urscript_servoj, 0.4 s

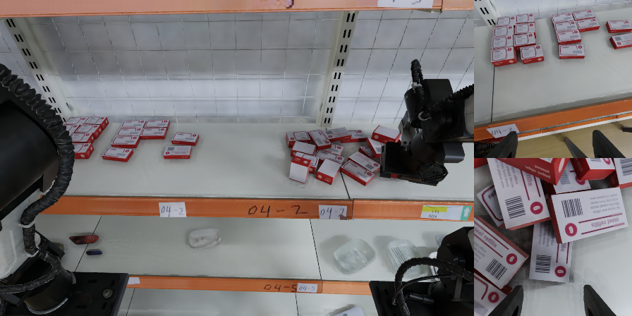R joints 0 74 29 -18 6 12, 270 -326 23, 44 -10 -89, -23 -97 0, 55. L joints 73 56 38 -65 49 79, 165 415 137, 74 -14 -65, -17 -99 1, 68. Camera -178 -6 473, 74 5 -67, 4 -100 -3
servoj([0.0037, 1.2959, 0.5002, -0.3166, 0.1063, 0.2109]) # right
rq_move(104) # right
servoj([1.2700, 0.9727, 0.6686, -1.1287, 0.8517, 1.3791]) # left
rq_move(70) # left

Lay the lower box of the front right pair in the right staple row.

servoj([-0.0010, 1.3184, 0.5039, -0.3155, 0.0861, 0.2158]) # right
rq_move(102) # right
rq_move(68) # left
